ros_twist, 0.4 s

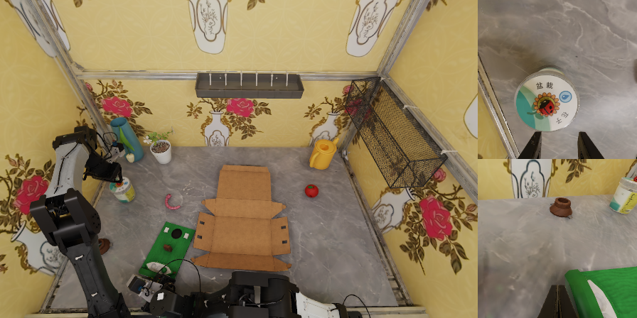R 123 273 45, 50 82 -30, 87 -47 17, 0. L 452 435 141, 19 -8 -98, -25 -97 3, 30. Camera -68 -16 845, 66 -2 -75, -2 -100 1

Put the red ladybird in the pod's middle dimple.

right_twist: {linear: {x: 0.000, y: 0.000, z: 0.000}, angular: {x: 0.00, y: 0.00, z: 0.00}}
right_gripper: {position: 0.000}
left_twist: {linear: {x: 0.001, y: -0.001, z: 0.000}, angular: {x: 0.00, y: 0.00, z: -0.01}}
left_gripper: {position: 0.031}
